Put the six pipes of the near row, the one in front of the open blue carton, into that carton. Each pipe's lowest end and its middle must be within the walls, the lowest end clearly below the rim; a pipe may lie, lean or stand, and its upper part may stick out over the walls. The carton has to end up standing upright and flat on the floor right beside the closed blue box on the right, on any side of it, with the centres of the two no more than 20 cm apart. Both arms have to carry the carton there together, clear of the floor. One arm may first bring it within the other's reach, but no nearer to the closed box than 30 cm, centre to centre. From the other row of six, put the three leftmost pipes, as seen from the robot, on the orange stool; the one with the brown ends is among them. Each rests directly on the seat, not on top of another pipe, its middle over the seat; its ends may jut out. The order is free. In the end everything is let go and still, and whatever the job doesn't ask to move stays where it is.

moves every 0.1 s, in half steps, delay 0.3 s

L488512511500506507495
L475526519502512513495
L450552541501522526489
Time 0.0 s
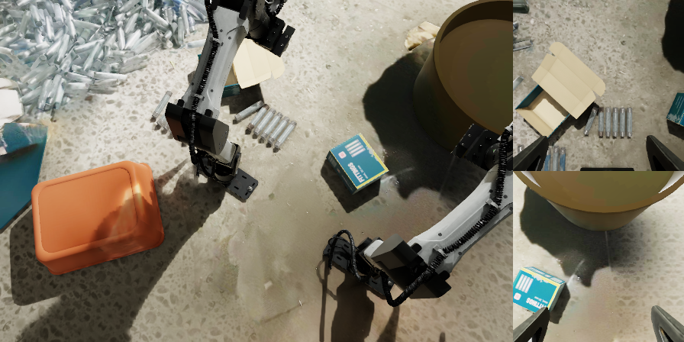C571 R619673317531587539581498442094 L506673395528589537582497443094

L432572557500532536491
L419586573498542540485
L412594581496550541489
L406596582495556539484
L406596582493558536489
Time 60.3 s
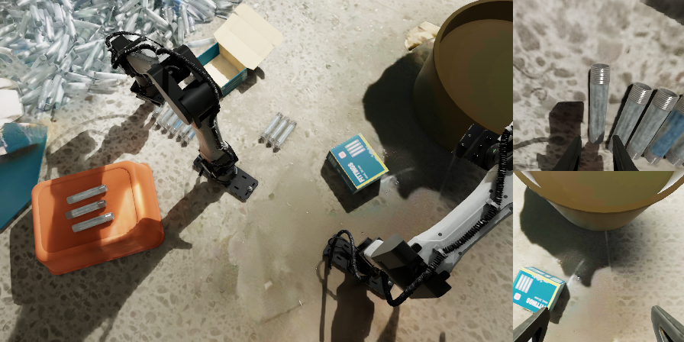C571 R619673317531587539581498442094 L422737388493600505592509461030

L507508503
L507508503
L507508503
L507508503
L507508503
L504504502
L502502503
L502502503
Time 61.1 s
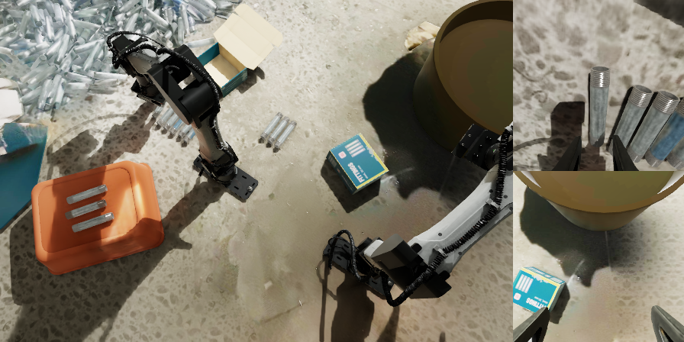C571 R619673317531587539581498442094 L422738388492600505591509460030

L497514499496504498500
L492524496491504494500
L493532497490504492500
L493526500491502494500
L489516505495502496500
L492516506495500496500
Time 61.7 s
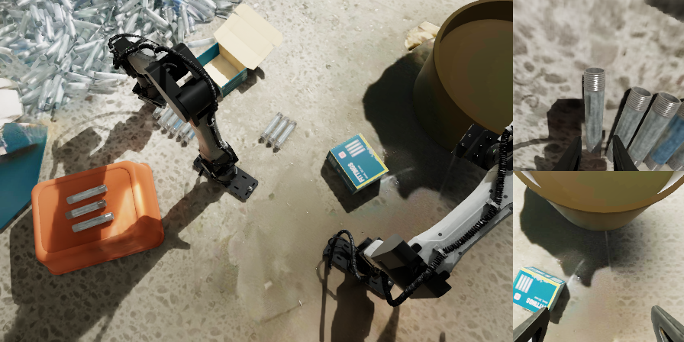C571 R619673317531587539581498442094 L423741387495600502591505459030

L493518504496500493500
L495518503496500493500
L493510504
L495508503498500497500
L497508502498500497478
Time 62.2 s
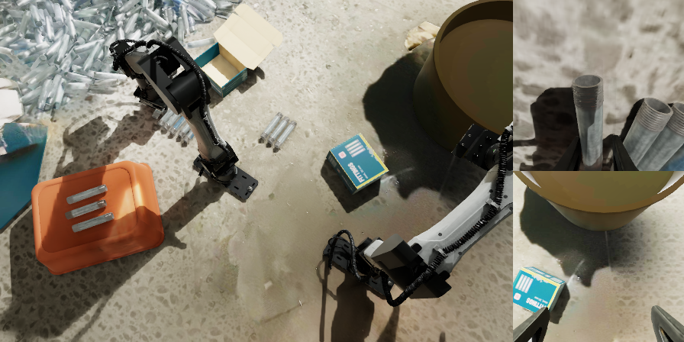C571 R619673317531587539581498442094 L422746387499600496591499458030

L497508499498500497478
L501508497499500496489
L502508496499500496489
L502508496499500496489
L496486501506500501490
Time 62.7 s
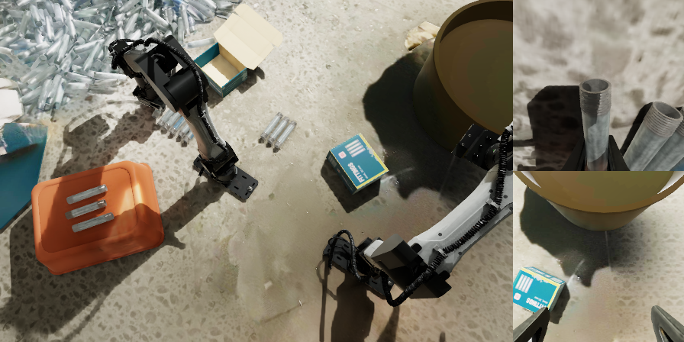C571 R619673317531587539581498442094 L421746388499600496591499458020

L491462504513500508490
L482422509522500519490
L474382515532502529490
L498362533542484530490
L527364544544468523490
L570410554537444502490
L606450561532428483490
L619478560526412471490
L620486554524400464490
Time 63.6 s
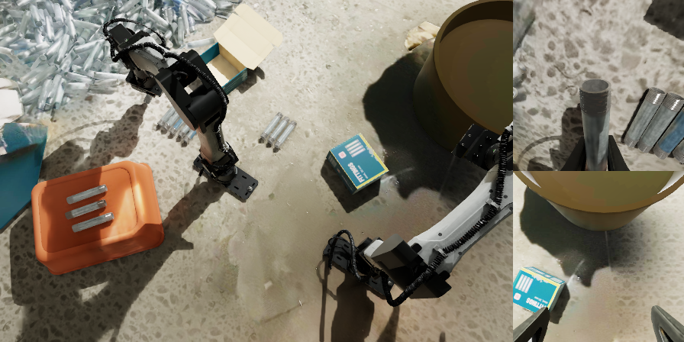C571 R619673317531587539581498442094 L420727393482597515592522467020

L619486553523394463490
L616484555520390462490
L615484558518388462490
L613484564515388461490
L588520556501404468490
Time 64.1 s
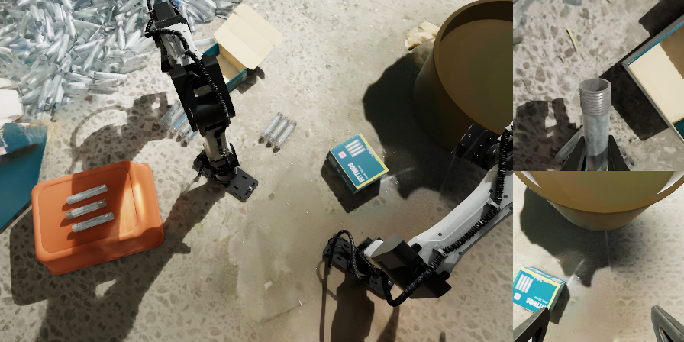C571 R619673317531587539581498442094 L445725406489597520599509513020

L565554543486422476490
L533572524479446483490
L514570514479464490490
L506546516487480494490
L504530521492488496490
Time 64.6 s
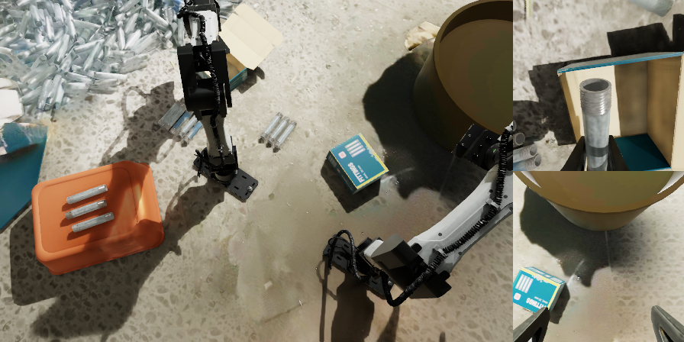C571 R619673317531587539581498442094 L464731415496599512580496560020

L504520521496494498490
L505516518498496497490
L506506516
L504498517
L504494517506496498490
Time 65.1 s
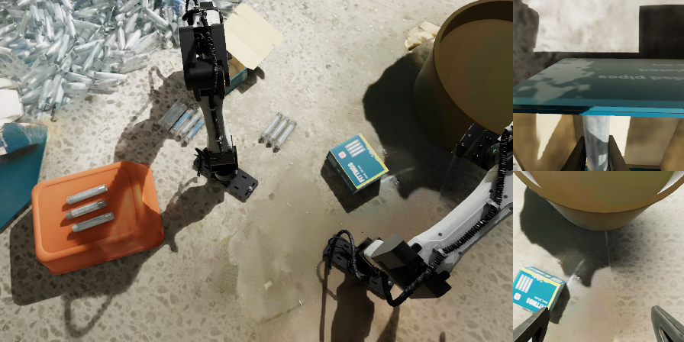C571 R619673317531587539581498442094 L464744414498600496573504568020

L504492517506496498490
L504492517506496498490
L504492517505498497490
L504492517
L504492517
L504492517
L504492514
L503494512
L503496508
L503496508
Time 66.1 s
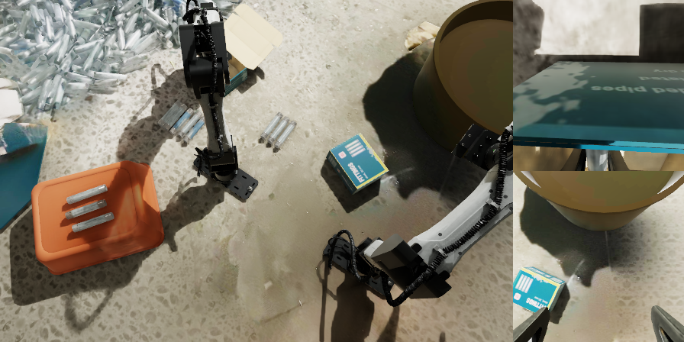C571 R619673317531587539581498442094 L465744415498600496573504569020

L503496508
L503496508
L503496508
L503496508
L503496508
L502496506
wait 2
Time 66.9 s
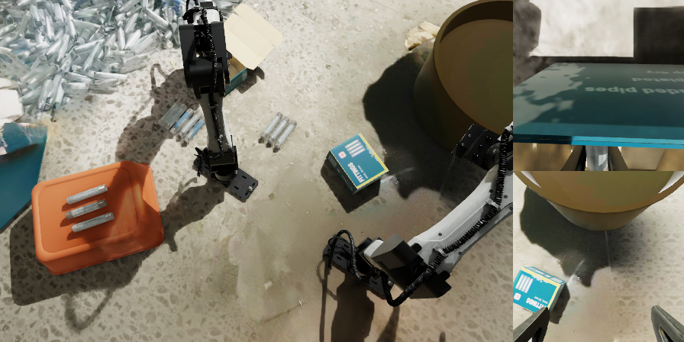C571 R619673317531587539581498442094 L465744416499600497572503569020

hold
hold
L500500500500500500514
L500500500500500500510
L500502500500500500507
L501502497
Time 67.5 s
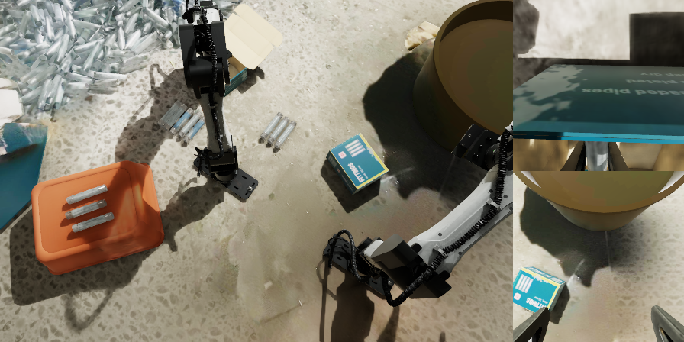C571 R619673317531587539581498442094 L465744417499600498572502569021

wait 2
L501482497506500501500
L502464499511500502500
L500424500527498504500
L500386500539498505500
L489366488547510509500
L478372474548522514500
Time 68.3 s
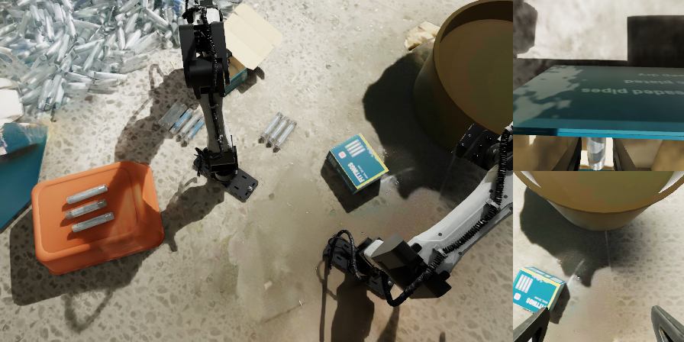C571 R619673317531587539581498442094 L465742417499600500572501570030

L454424449529546522500
L433470432511566531500
L419500429499582539500
L422506430497592545500
L425498435496600548500
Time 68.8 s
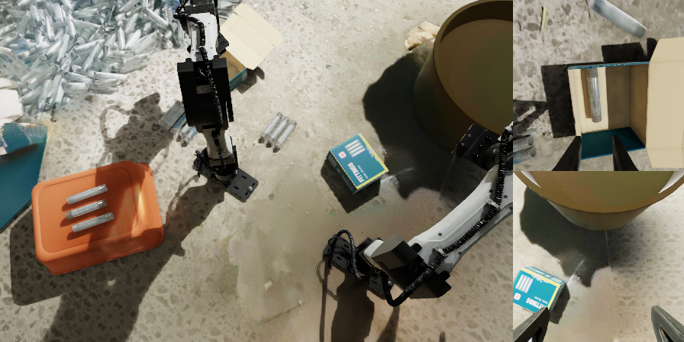C571 R619673317531587539581498442094 L462719414495596527579487560030

L424490437497604553500
L421490440493604555500
L422494437489602555500
L421498435482598555500
L422500434479596555500
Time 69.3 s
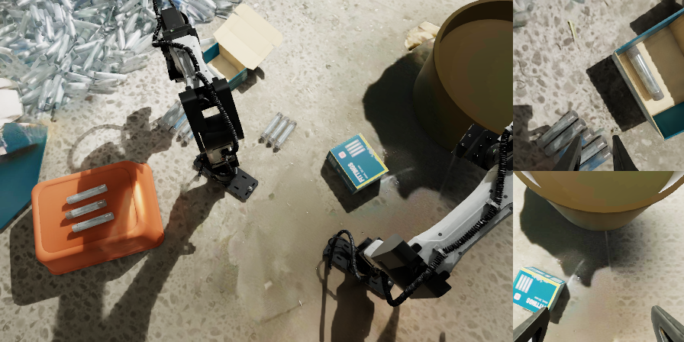C571 R619673317531587539581498442094 L446720399487595528598509516030

L427532438468590538500
L434562441458582521500
L456588460455564501500
L478600474459546486500
L493576486472530487500
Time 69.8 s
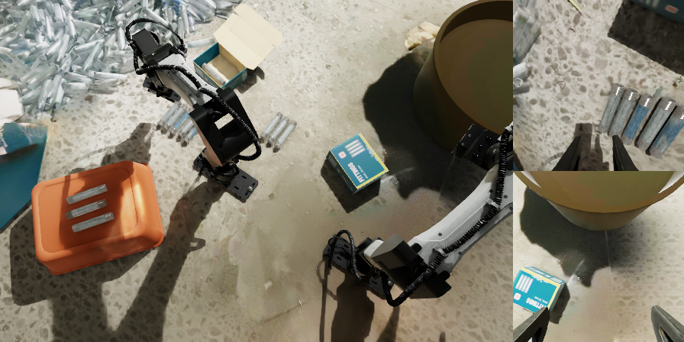C571 R619673317531587539581498442094 L431722386478594525588530464030

L494548492483518492500
L492520496493512500500
L491506497497508502500
L491500497499506503500
L492498496
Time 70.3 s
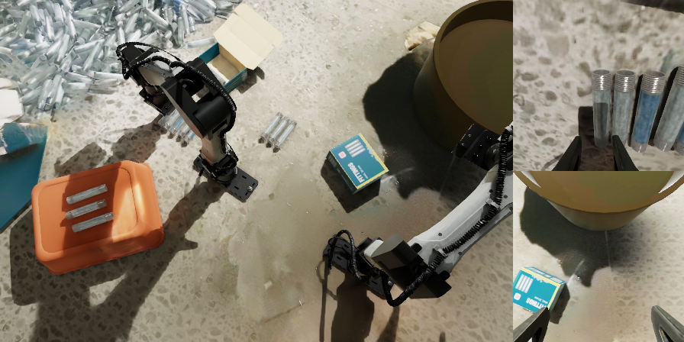C571 R619673317531587539581498442094 L428737381491599507580511441030

L492498496
L492500496
L492498496
L492500496
L492500496
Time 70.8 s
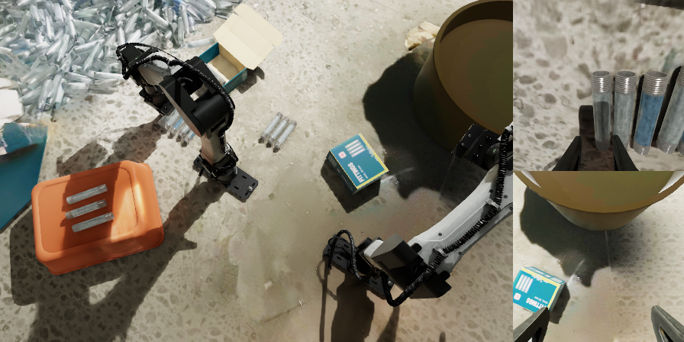C571 R619673317531587539581498442094 L428738382491599507579511439030

L492498496
L492500496
L492500496
L492500496
L492500496
L492498496
L493500497
L496500498
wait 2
L499510496496494498500
L502522492493486493500
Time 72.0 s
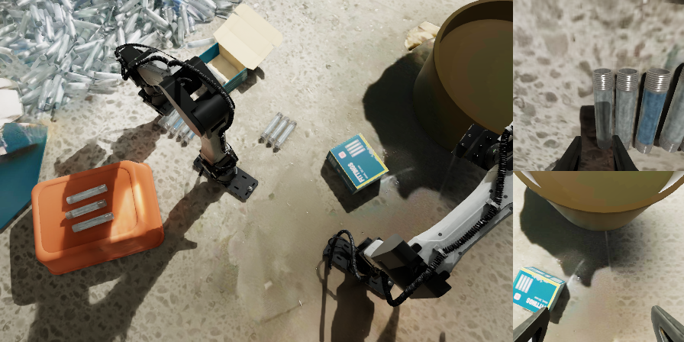C571 R619673317531587539581498442094 L427738381491599507578512439030

L500528493492486491500
L499528496492488491500
L494524499493492493500
L497526499490492492500
L501528494489494491500
L503524493490494492500
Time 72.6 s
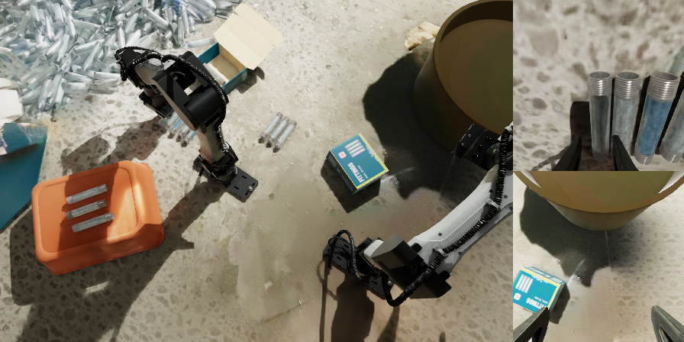C571 R619673317531587539581498442094 L426742381495600503580506441030

L503516493493494493500
L503512493494494494500
L503508493495494496479
L504508492495496496479
L506508491495496496489
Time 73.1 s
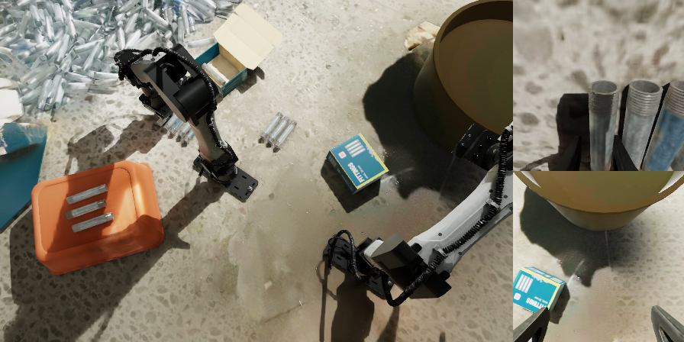C571 R619673317531587539581498442094 L426746382499600498581500441030

L506508491495496496489
L506508491495496496489
L501486494502496503490
L496464498509496511490
L489426505519496521490
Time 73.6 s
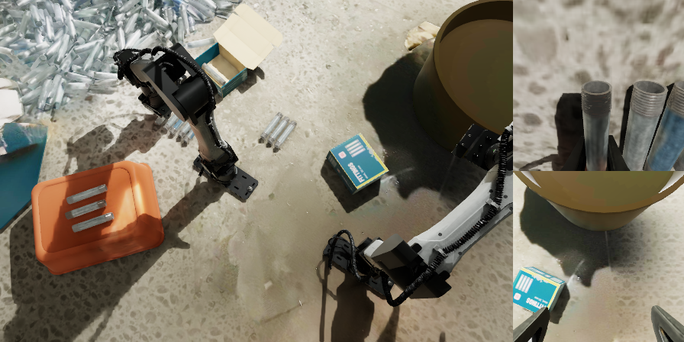C571 R619673317531587539581498442094 L426746382499600498581500441020

L481390511529496529490
L500372529536482529490
L522374540539468522490
L558412555532446501490
L587448565527430482490
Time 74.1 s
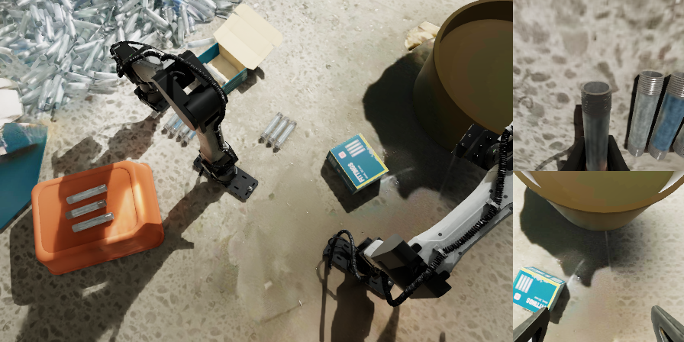C571 R619673317531587539581498442094 L423736384489599509581514443020

L600480563520416469490
L602492559516406463490
L598494560512398461490
L595496564511394459490
L595494564508392461490
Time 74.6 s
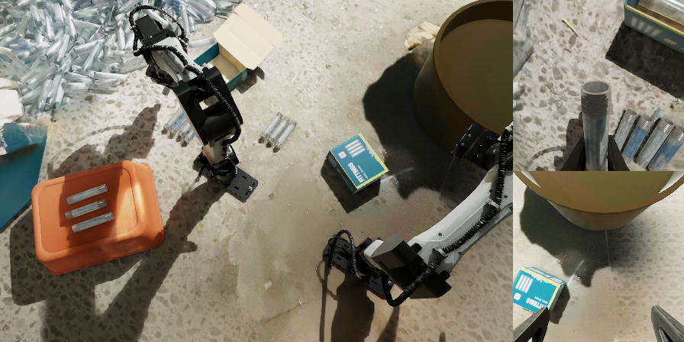C571 R619673317531587539581498442094 L436723397485596522593521471020

L597494563506392462490
L598494564503392464490
L597496563502392467490
L578528549491408475490
L560560532479424480490
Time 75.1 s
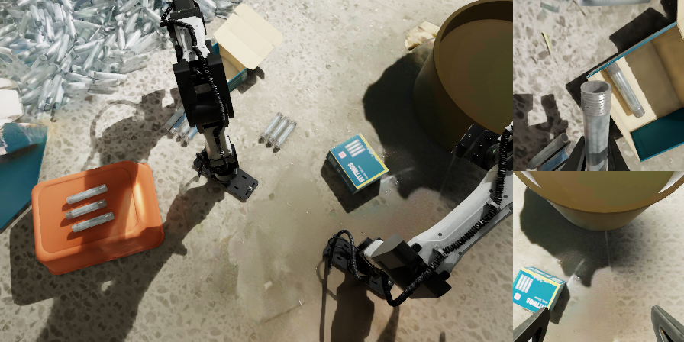C571 R619673317531587539581498442094 L456723412494598521597500526020

L533576509472448487490
L517574496473468492490
L509552492481482496490
L509552484479490497490
L510560479476494497490
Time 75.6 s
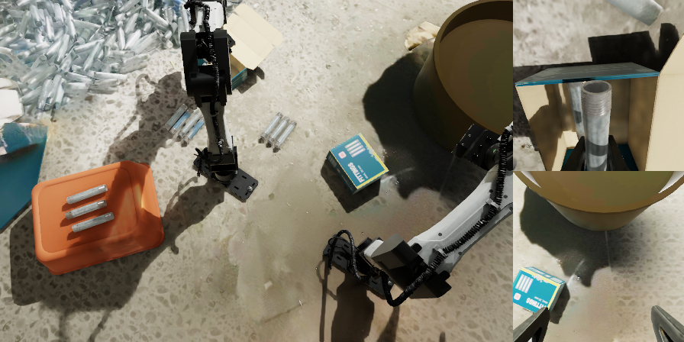C571 R619673317531587539581498442094 L468732422498599511576495565020

L514566474474496493490
L520562465474498491490
L528556455472500487490
L530552448471500486490
L532552447471500486490
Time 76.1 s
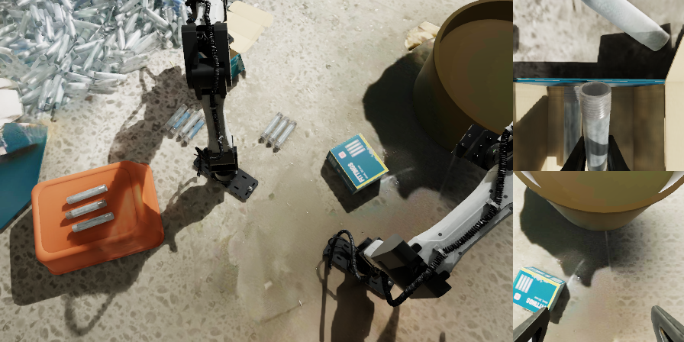C571 R619673317531587539581498442094 L465735427493599510572498570020

L532550447473500485490
L532550447473500485490
L532550447471500486490
L532550447471500486490
L532542447471500486490
L534534446473500485490
L535524445473500485490
L537516444473500485490
L537508444473500485490
L537502444473500485490
L535498445474500486490
L533494449476500489490
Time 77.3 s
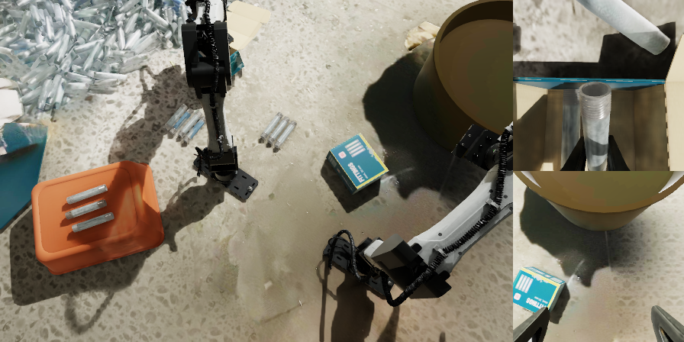C571 R619673317531587539581498442094 L465735427493599510572498570020

L529492454479500490490
L525490459483498492490
L520490465486498493490
L516490470488498496490
L513492472491498497490
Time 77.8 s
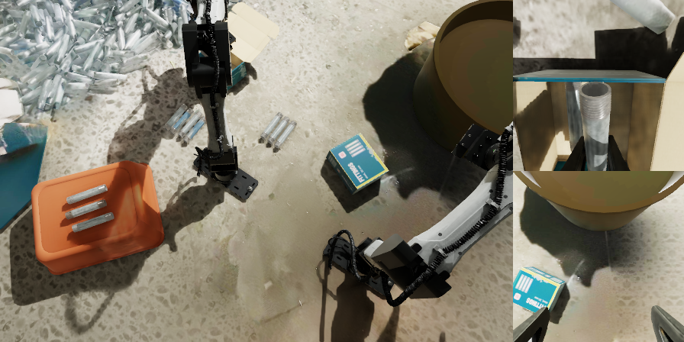C571 R619673317531587539581498442094 L468733424497600504573500569020

L511494476492496498490
L512494478492496498490
L512494478492498498490
L512494478492498498490
L512494478492498498490
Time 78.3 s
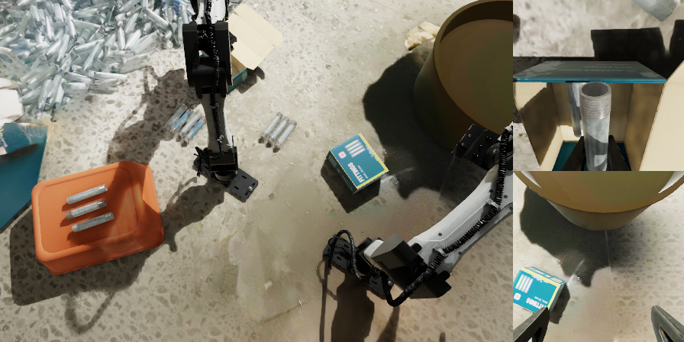C571 R619673317531587539581498442094 L469733422499600501573500569020

L512494478492498498490
L512494478492498498490
L510494479493498497490
L505494489
L501494497
L500494500
L499494503
L499494503
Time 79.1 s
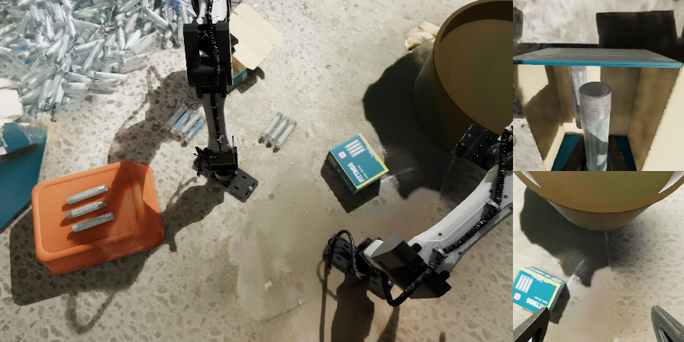C571 R619673317531587539581498442094 L470732419500600497572503569020

L499494503
L498494501
L498494501
L498494501
L499494503
L498494501
L498494501
L499494503
L499494503
L499494503
L499494503
L499506503
L501518502
L501530502
L502538503
L502542506
L502544511
L504542509
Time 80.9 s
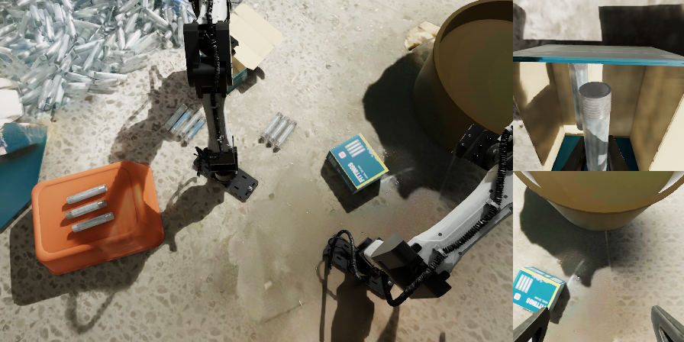C571 R619673317531587539581498442094 L471734418500600496572503570020

L504542509
L504534509
L503530508
L502526506
L502526503
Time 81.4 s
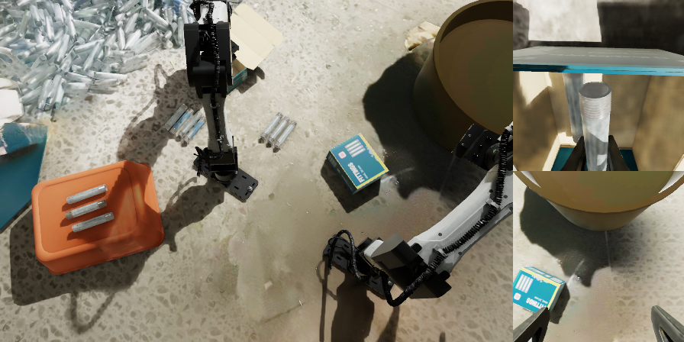C571 R619673317531587539581498442094 L471739419500600498572502570020

L503526501
L503526501
L503526501
L503526501
L503526501
L502524499
L500520500
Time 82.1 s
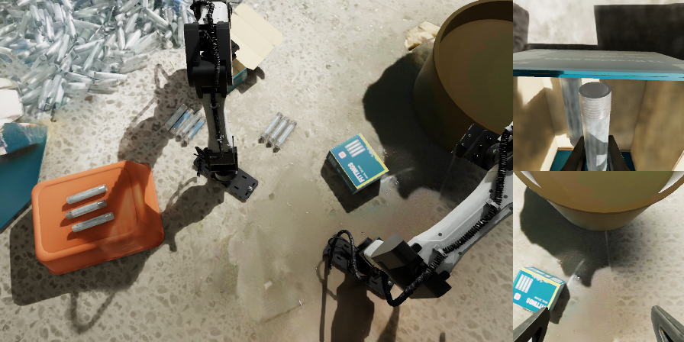C571 R619673317531587539581498442094 L471739419500600499572501570020

L500510500
L498504501
hold
hold
hold
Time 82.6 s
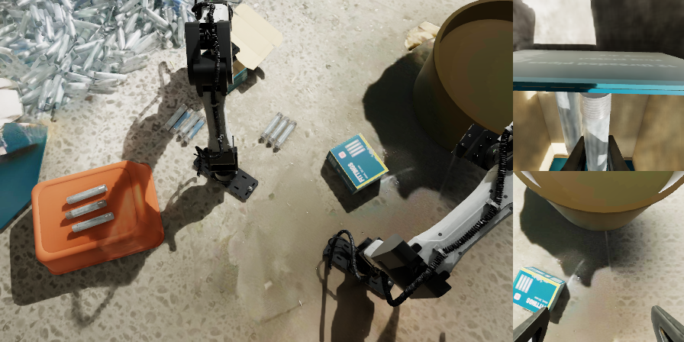C571 R619673317531587539581498442094 L471742419500600498572501570020

hold
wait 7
L500500500500502500514
L500500500500502500510
L500500500500502500507
hold
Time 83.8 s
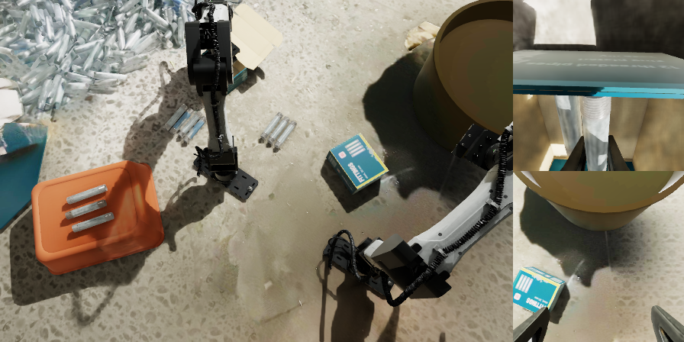C571 R619673317531587539581498442094 L471742419500600498572501570021

hold
hold
L499478498506502501500
L500458500513502501500
L498414501528500503500
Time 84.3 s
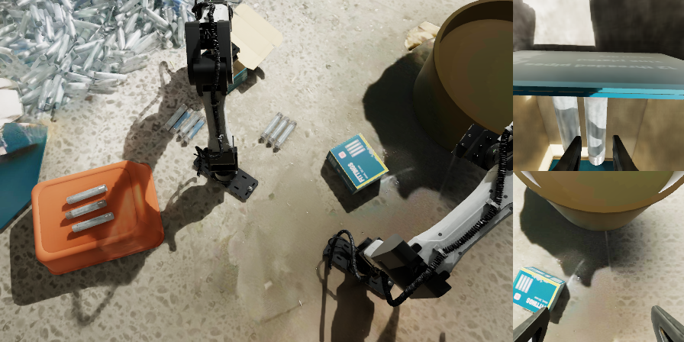C571 R619673317531587539581498442094 L471742419500600498572501570030

L499372503543500503500
L478360488549518508500
L458376466546538515500
L433428436529562526500
L414464425519578535500
L408480424513592544500
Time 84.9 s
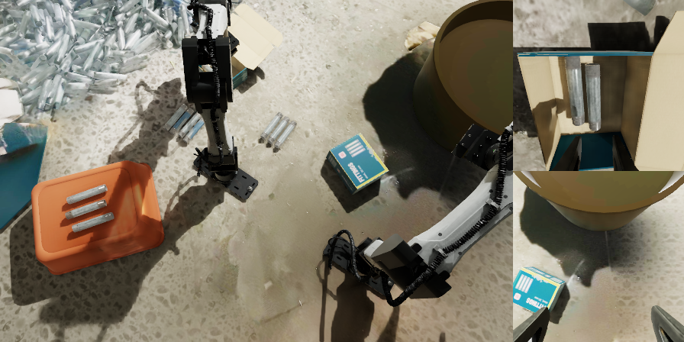C571 R619673317531587539581498442094 L471726418499599516575489566030

L409480429512600550500
L410474430510606558500
L410472433509610564500
L408476431501608569500
L407476432494604574500
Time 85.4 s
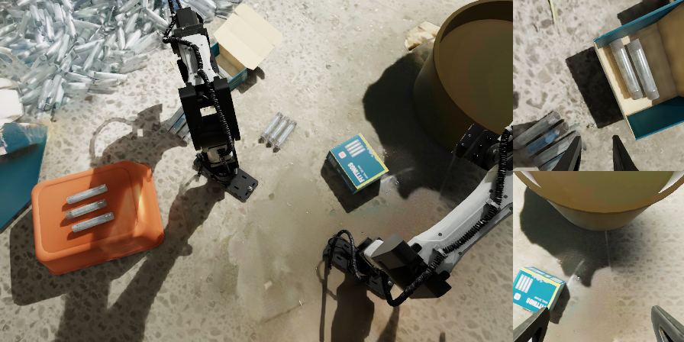C571 R619673317531587539581498442094 L455723399492597525596501527030

L413506435477596556500
L415534437462588540500
L438566457456568513500
L463584477458550492500
L481568493471532488500
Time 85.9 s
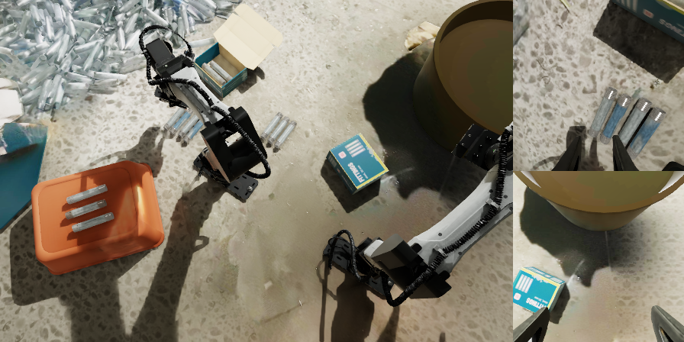C571 R619673317531587539581498442094 L436724380478594526590530467030

L488540503483520492500
L484508508496510501500
L482494509501506504500
L483486511504502507500
L482482512506502508500
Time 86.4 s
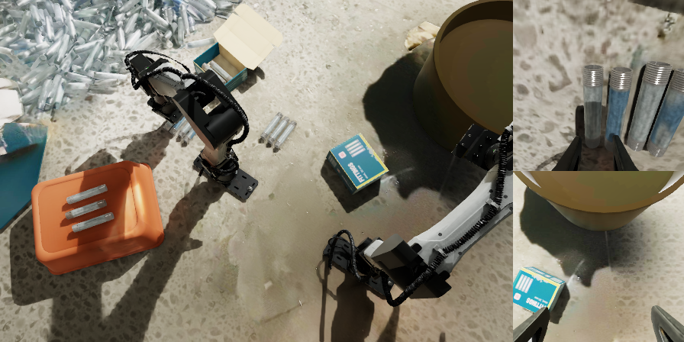C571 R619673317531587539581498442094 L434739375492599507583511445030

L483484511506500508500
L482484509504500507500
L482484509504500507500
L484484508504500507500
L484484508504500507500
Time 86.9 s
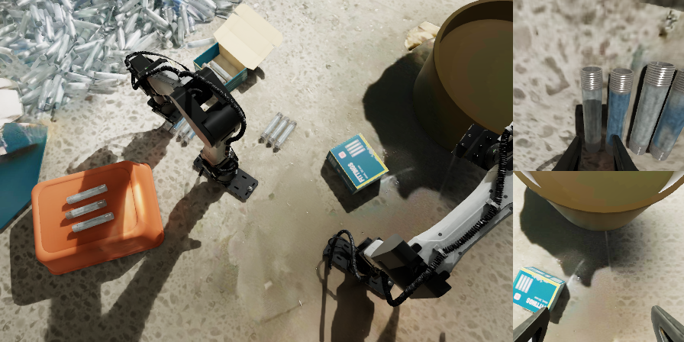C571 R619673317531587539581498442094 L434740376492599506582510443030

L484484508504500507500
L484484508504500507500
L484484508504500507500
L485484510504500507500
L487486509504500507500
L492490506
L495492503
L497492502
L497492502
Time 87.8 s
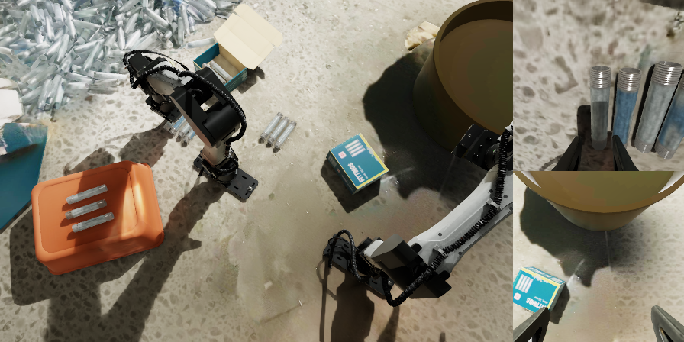C571 R619673317531587539581498442094 L432739377490599508582512443030

L497492502
L497492502
L497492502
L497494502
L497494502
L498498501
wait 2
L499510503495498496500
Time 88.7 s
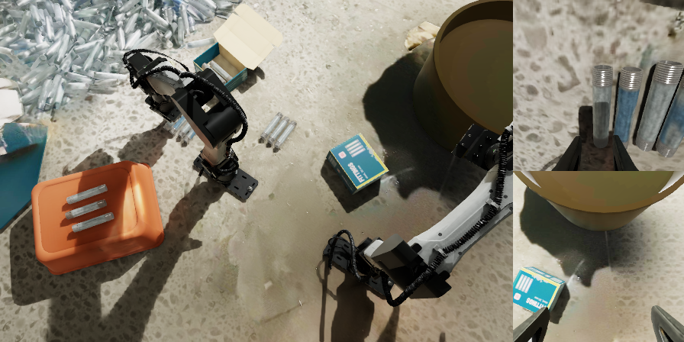C571 R619673317531587539581498442094 L432738377489599508581514444030

L499522503493496493500
L499530503488496489500
L504538499486496486500
L502538499486496486500
L502536499487496487500
L502534499488496489500
L503534498488496489500
L505536497488496489500
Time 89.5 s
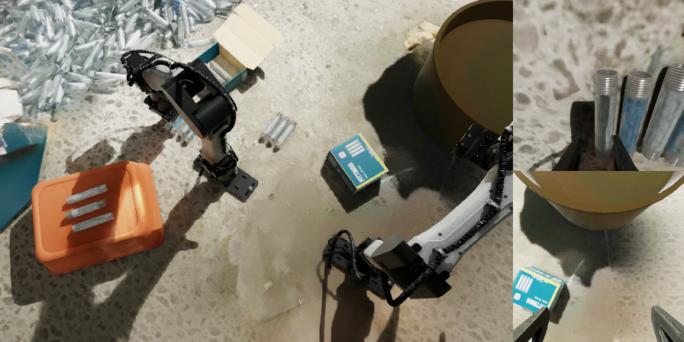C571 R619673317531587539581498442094 L431742378494600503582507443030

L505540497489496491500
L505538497492496491478
L505538497494496494478
L498538501496496498489
L495538503
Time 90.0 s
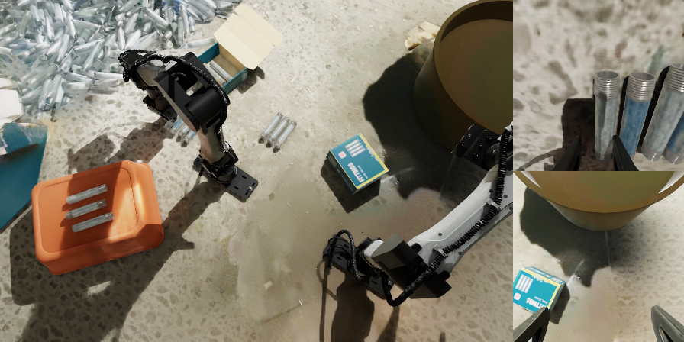C571 R619673317531587539581498442094 L431742377499600498582499443025

L495536503
L495538503
L490514507506496508500
L485490510513496516500
L476446518526496528500
L471406524536496536500
L505394540539476527500
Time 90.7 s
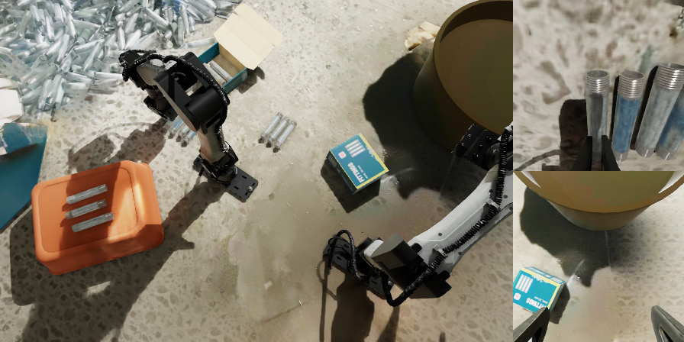C571 R619673317531587539581498442094 L432742377500600498582499443009

L535404556541460511500
L572446572532438486500
L597482577524422464500
L608506572515406451500
L607516570509394446500
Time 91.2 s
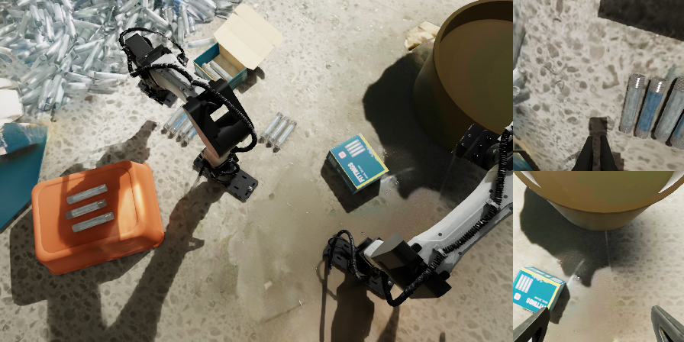C571 R619673317531587539581498442094 L430723386477595523583531454007

L604518570505388446500
L604516570502384448500
L606514569498384451500
L606516569495384453500
L596538561486392461500
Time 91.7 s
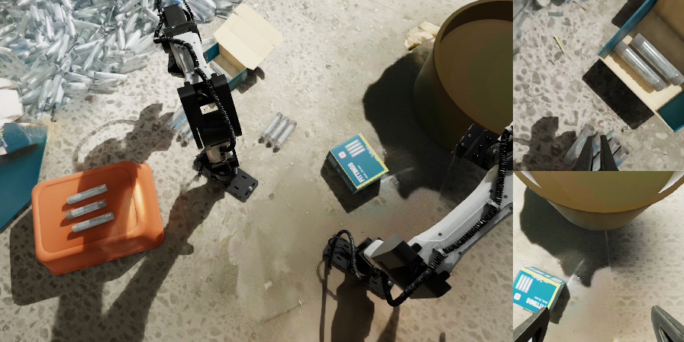C571 R619673317531587539581498442094 L453720406490596526599508507007

L588560552476402468500
L555584525467428479500
L529598500462452487500
L511586483464472493500
L508572480471484496500
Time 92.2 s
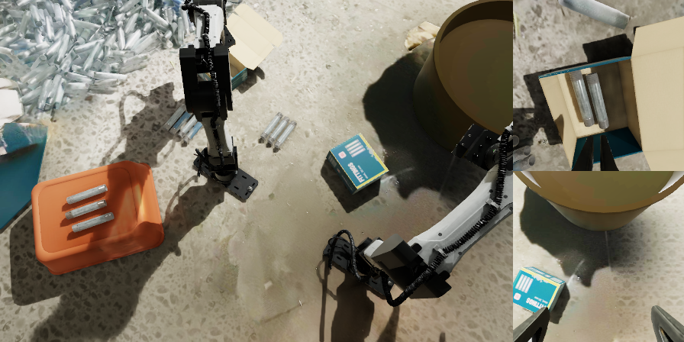C571 R619673317531587539581498442094 L469724421497598520583491555007

L509556484476490497500
L509550484479492497500
L507540486482494498500
L507530486484494498500
L506522487488496496500
